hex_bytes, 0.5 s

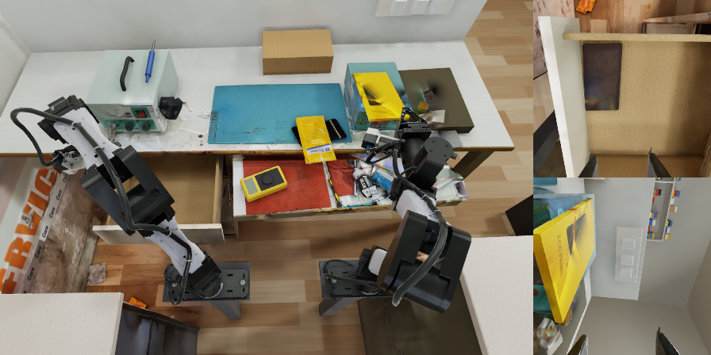R 339 648 528, 2 6 100, -6 -100 6, 45. L -404 721 401, -6 100 -2, -3 1 100, 32. Camera 871, -2 87 48, 100 2 0

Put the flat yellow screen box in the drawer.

80266BA3A6A382582180C800800800800800800A7B
